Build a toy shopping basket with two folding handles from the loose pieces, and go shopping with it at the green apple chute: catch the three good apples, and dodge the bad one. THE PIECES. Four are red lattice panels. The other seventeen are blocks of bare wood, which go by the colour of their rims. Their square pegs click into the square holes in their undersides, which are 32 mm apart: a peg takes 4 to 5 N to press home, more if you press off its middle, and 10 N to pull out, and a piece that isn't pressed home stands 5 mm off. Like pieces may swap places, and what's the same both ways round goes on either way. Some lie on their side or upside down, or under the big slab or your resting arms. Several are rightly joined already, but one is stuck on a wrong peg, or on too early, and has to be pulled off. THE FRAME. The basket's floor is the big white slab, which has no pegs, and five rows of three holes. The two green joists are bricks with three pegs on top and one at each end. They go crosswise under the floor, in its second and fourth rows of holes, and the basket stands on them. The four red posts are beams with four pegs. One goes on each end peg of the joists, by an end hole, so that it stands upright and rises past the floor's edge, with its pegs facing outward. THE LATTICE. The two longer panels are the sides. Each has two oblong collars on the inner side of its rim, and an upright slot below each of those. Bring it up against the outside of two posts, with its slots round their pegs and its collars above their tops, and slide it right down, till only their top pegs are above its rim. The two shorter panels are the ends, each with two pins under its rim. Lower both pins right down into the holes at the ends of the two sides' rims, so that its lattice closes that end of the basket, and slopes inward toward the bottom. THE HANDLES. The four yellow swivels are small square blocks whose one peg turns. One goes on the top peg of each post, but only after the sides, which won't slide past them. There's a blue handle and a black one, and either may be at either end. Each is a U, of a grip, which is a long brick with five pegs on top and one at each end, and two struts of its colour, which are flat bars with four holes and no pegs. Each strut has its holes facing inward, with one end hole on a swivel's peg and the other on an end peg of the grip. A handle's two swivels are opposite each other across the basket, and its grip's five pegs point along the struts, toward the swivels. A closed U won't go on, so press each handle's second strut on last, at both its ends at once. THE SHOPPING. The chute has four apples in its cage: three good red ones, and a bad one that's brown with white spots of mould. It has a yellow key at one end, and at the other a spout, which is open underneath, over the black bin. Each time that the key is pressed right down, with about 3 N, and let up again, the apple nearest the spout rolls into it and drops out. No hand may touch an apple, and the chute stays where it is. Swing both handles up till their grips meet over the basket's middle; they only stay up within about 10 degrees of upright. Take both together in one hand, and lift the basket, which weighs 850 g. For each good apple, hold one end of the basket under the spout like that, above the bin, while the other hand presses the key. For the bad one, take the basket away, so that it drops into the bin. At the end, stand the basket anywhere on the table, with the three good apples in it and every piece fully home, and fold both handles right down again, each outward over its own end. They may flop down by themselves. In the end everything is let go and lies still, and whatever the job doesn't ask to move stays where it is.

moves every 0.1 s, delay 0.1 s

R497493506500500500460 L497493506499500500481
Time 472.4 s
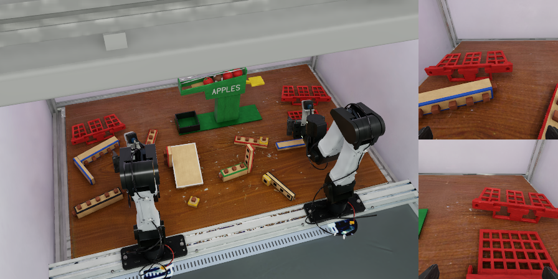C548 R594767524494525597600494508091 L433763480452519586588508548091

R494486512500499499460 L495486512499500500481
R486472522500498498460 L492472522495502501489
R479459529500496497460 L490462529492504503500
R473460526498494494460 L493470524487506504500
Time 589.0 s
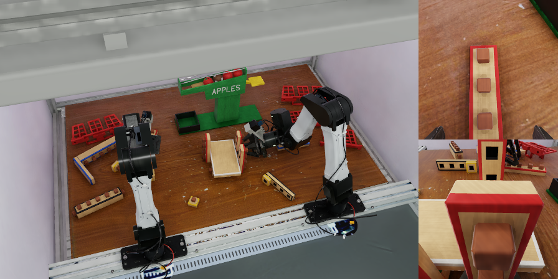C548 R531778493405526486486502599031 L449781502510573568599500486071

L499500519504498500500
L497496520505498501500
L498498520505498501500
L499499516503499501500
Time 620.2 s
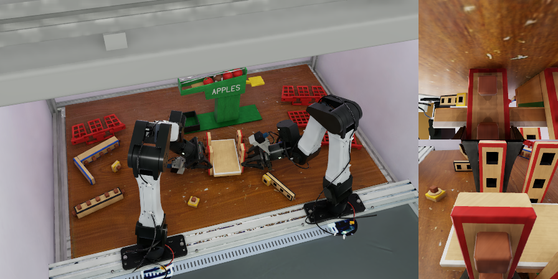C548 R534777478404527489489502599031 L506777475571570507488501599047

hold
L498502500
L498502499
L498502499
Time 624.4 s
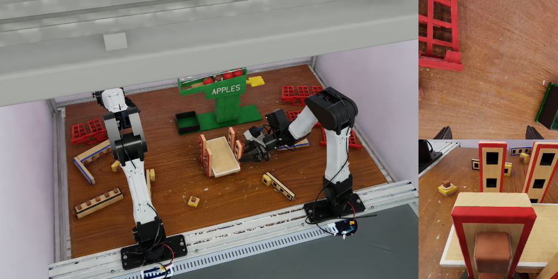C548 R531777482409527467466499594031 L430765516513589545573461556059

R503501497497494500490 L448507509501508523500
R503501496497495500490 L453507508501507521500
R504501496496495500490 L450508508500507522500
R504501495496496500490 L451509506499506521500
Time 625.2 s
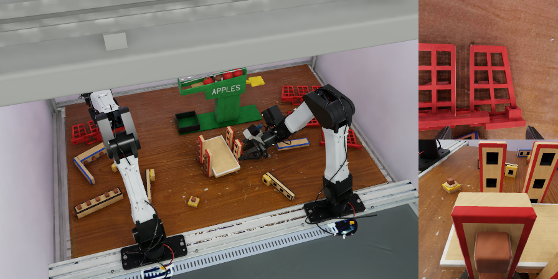C548 R530776483412528462459496591031 L410769521494589546588483544059

R504502494493499499490 L469506503499502513500
R505502494493499499490 L474504502499501511500
R505502494493499499490 L476504501499501510500
R505502494493499499490 L476504501499501509500
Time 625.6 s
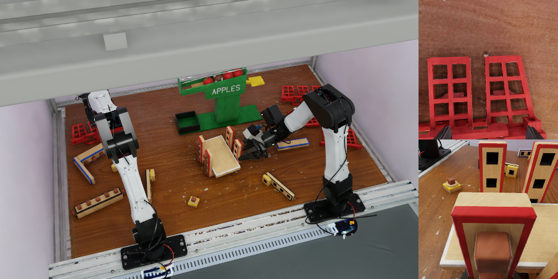C548 R530776483412528461459496591031 L406770522490588546590489541059

R505502494493499499490 L475506501499500509500
R505502494493500499490 L474507501499500509500
R505502494493500499490 L475507500499500509500
R505502494493500499490 L478505500499499508500
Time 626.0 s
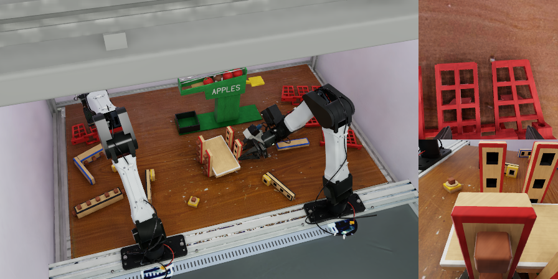C548 R530776483412528461458496591031 L403771522488588546592492539059

R505502494493500499490 L481503500500499507500
R505502494493500499490 L483502500500499506500
R505502494493500499490 L483502500500499506500
R504502494493500499490 L484502499500498506500
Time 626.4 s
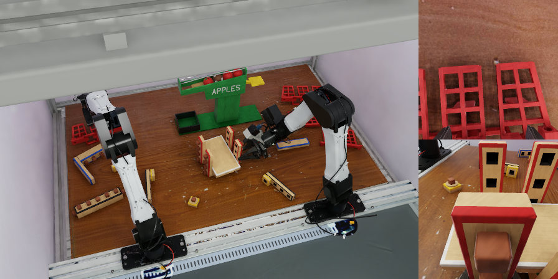C548 R530776483412528461458496591031 L402771522487588546592493539059

R504502494494499499490 L484502499500498505500
R503501494495499499490 L484502499500498505500
R502501494496499500490 L484503498499498505500
R501501494 L484503498499498505500
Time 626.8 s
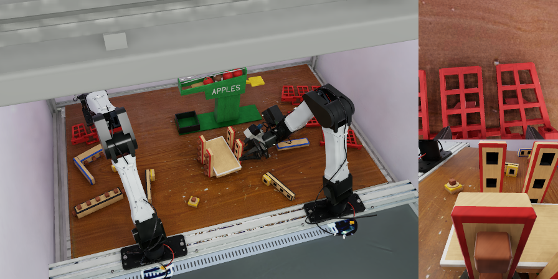C548 R531777483412527461459499591031 L402771523487588546592494539059

R501501494 L484503498499498505500
R501501494 L484503498499498505500
R501500494 L484503498499498505500
R501500494 L486503498499499504500
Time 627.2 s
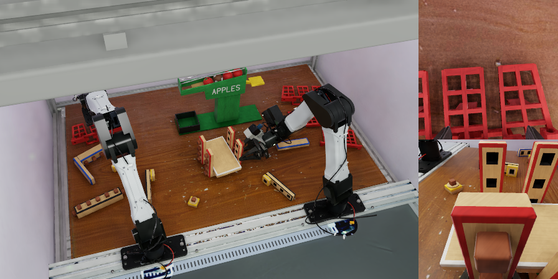C548 R531777483412527461459499591031 L401771523486588546592495539059

R501500495 L491502499500499503500
R501500494 L496500501
R501500494 L499499502
R501500495
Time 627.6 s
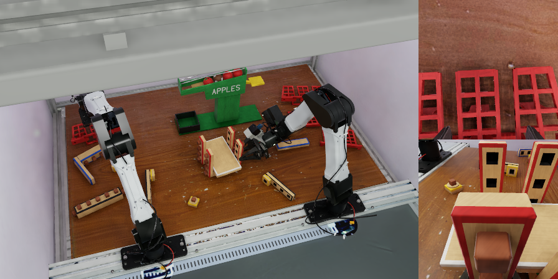C548 R531777483412527461459499591031 L398772522483587545591497540059

R501500495
R501500494
R501500494
R501500495
R501500494
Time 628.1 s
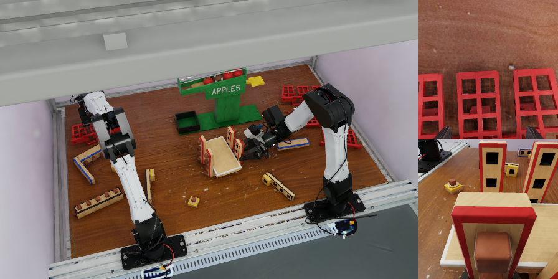C548 R531777483412527461459499591031 L398772522482587546591497540059

R501500495
R501500494
R501500494
R501500495 L498503500500499501500
R501500495 L495505500500498502500
R501500495 L492510502501497502500
R501500494 L490515503500496502500
R501500494 L492520504500497501500
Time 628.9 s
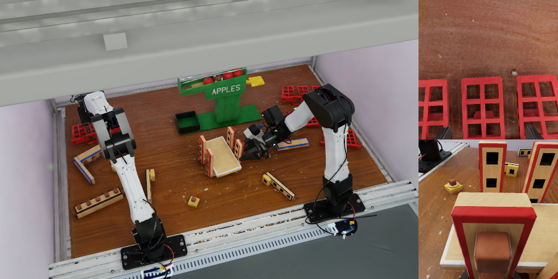C548 R531777483412527461459499591031 L396771524479586547591499541059

R501500495 L494521504
R501500495 L496517504
R501500495 L497510503
R501500495 L497508503
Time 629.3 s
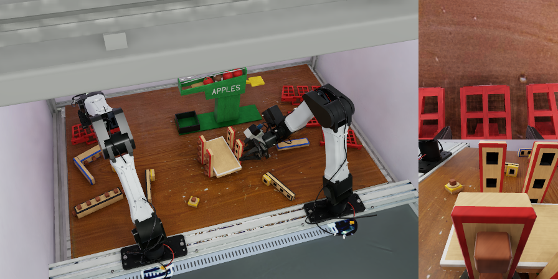C548 R531777483412527461459499591031 L395777525478586546591501542059

R501500495 L497507504
R501500495 L497507504
R501500495 L497506505
R500500496 L497504505
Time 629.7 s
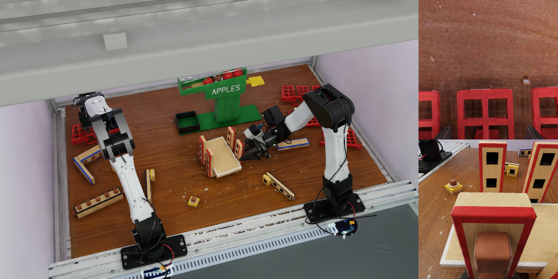C548 R531777483412527461459500591031 L394780525478586546591501542059

R500500496 L497501505
R500500497 L497499504
L498498504
L498498503
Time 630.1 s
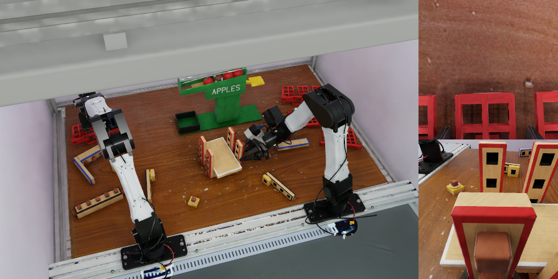C548 R531777483412526460459501591031 L394781526478586546591501542059

L498498503
L498499502
L499499502
L499499502
L499499502
L499499502
L499499502
L499499502
L498499502
L498499501
hold
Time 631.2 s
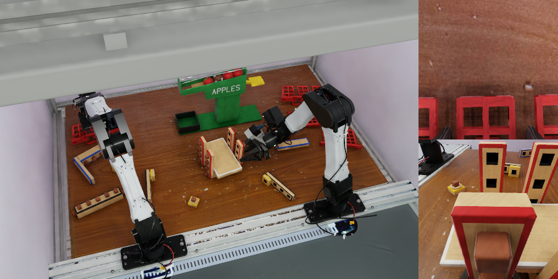C548 R532777482412526460459501591031 L394781526478586546591500542059

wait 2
L499502501499499499500
L498504503
L498506502
L499508499497499498500
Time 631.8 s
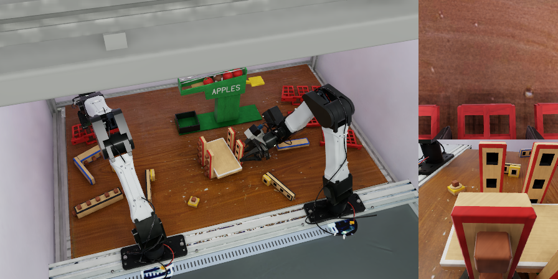C548 R532777482412526460459501591031 L393780528477585547590500543059

L500507497497499498500
L500504497498499499500
L502503495
L502503495
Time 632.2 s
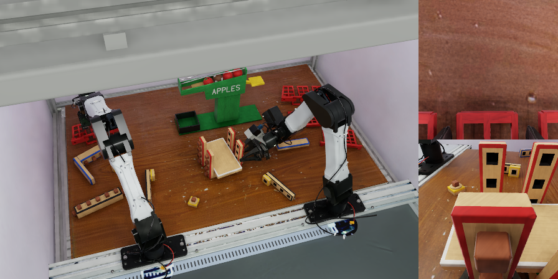C548 R532777482412526460459502591031 L392782529477585547590500544059

L502503495
L502503495
L502503495
L502503495
L502503495
L502503495
L502502496
L501500497
L501498498
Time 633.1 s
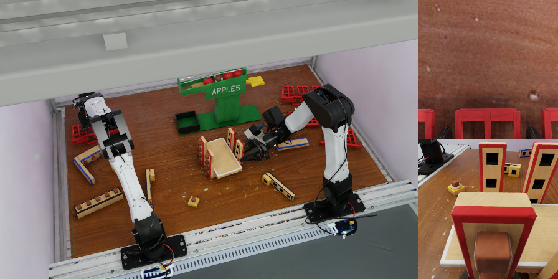C548 R532777482412526460459502591031 L393783528478586545590500544059

L500498499
L500498499
L500498499
L500497499
L500497499
L500497500
L500497499
L500497499
L500497500
L500497500
L500497500
L500497500
L500497500
L500497500
L500497500
L500497500
L500497500
L500497500
L500497500
L500497500
L500497501
L499496501
L499496501
L499496501
L499496501
L499496501
L499496501
L499496501
L499496501
L499496501
L500496501
L500496501
L499496501
L499496501
L500496501
L500496501
L499496501
L499496501
L500496501
L499496501
L499496501
L500496501
L500496501
L500496501
L500496501
L500496501
L500496501
L499496501
L499496501
L500496501
L499496501
L500496501
L500496501
L499496501
L499496501
L500496501
L500496501
L499496501
L500496501
L500496501
L500496501
L500496501
L500497501
L499496501
L500496501
L500496501
L500496501500500500460
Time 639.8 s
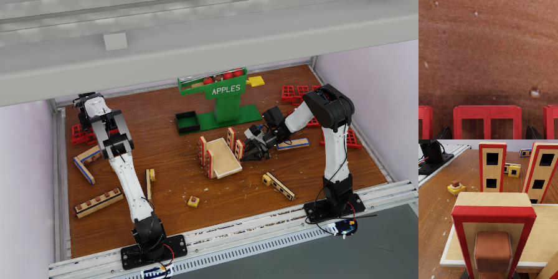C548 R532777482412526460459501591031 L393783527478587544590500544059

L500496501500500500460
L499496501500500500460
L499496502501500500460
L499496503501500500460
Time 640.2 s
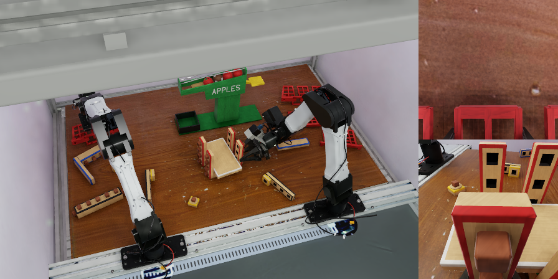C548 R532777482412526460459501591031 L393784527478587544590500544046

L499496503
L499496503
L498491503
L498487503
L498480504
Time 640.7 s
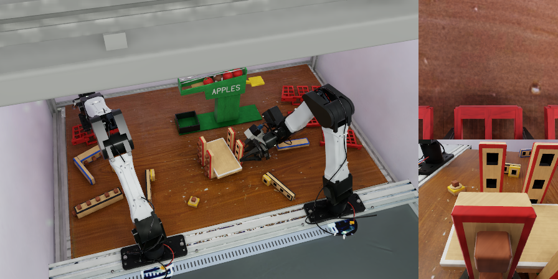C548 R532777482412526460459501591031 L393783527479588543590500544047

L498475504
L499474503
L500475501
L500483500
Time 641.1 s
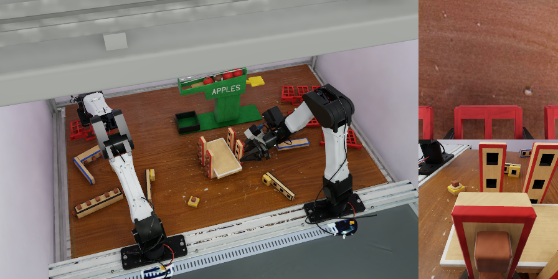C548 R532777482412526460459501591031 L393778528478587544590500544047

L500488500
L500491500
L499492501
L499491502
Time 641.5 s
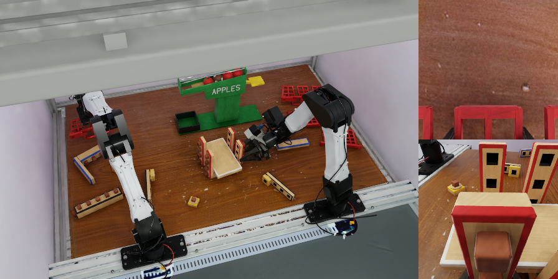C548 R532777482412526460459501591031 L393776527479588543590500544047

L499491503
L499491503
L498490503
L498490503
L498490503
L498490503
L498490504503500501490
L498490504503500501490
L498490504503500501490
L498490504503500501490
L498490504503500501490
L498490504503500501490
L498491504
L498492503
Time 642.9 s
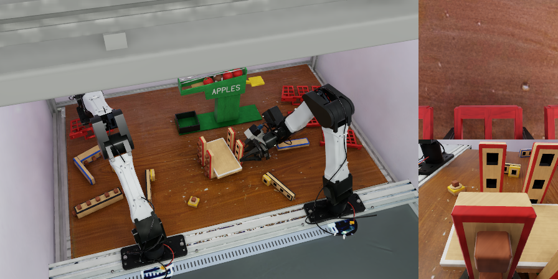C548 R532777482412526460459501591031 L393775527479588543590500544047

L499495502
L499498502
L499499501
L499500501
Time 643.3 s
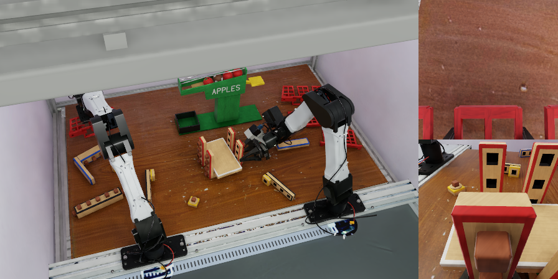C548 R532777482412526460459501591031 L393774527478587544590500544047

L499500501
L499500501
R500500500500500500530 L501497502502498499490
R500500500500500500530 L504494503504496497490
R500500500500500499526 L511486504506492494490
R501503501 L519479504508489491490
R507501504 L529476503509487488490
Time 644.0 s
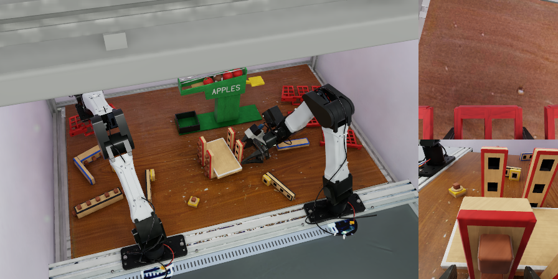C548 R531776482412524459458500591060 L393770528477586546587496550047

R514500506499501497500 L538477503508487485490
R517499507499501497500 L540482504506490485490
R521494512500503496500 L543485503504491485490
R523490515501505495500 L544489497502491484490
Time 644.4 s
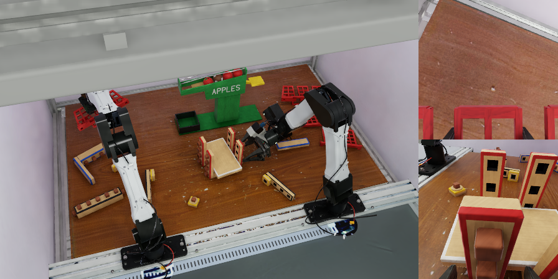C548 R533774484412524459457497590060 L400757529478582553579482559047

R524485517502505495500 L545490493500490483490
R519488511501504495500 L535497493499493486490
R520479517505507493500 L542492492499492485490
R524471523508510489500 L551488489498491482490
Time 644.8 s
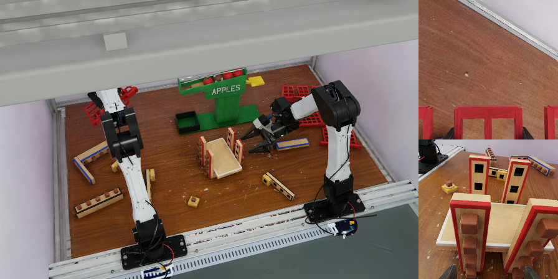C548 R538770491410526464461493592060 L410749529483581556570470565047

R527464530512513485500 L563483484497490479490
R527462531513514481500 L570478482497490478490
R523476520509512479500 L563482481496490480490
R520489512504512477500 L554489480495490482490
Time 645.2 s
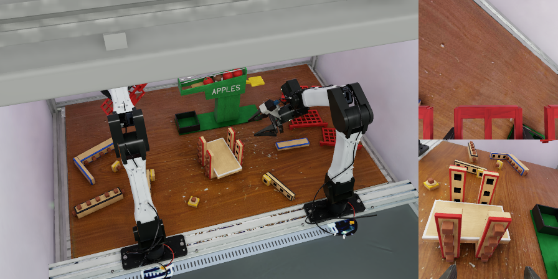C548 R544755500409535479470480593060 L426738526491582557558458570047

R519497510502512477500 L546495481494491483490
R517503507500510481500 L532503486494493488490
R515499507501511483500 L533503485493494488490
R514497508501512483500 L537502484493494488490
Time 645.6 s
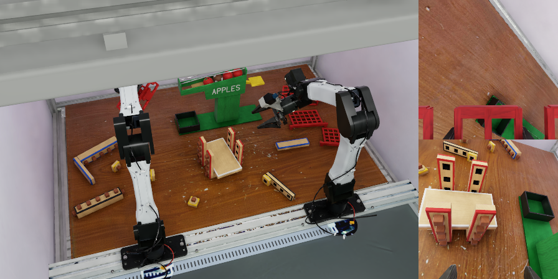C548 R546750503413549488474477594060 L439732521497583556546451574047

R514493510503514482500 L544498482493494487490
R512494509502512485500 L536498486495496490490
R510494508502512485500 L536497485495496490490
R509495508502513484500 L536499484494495489490
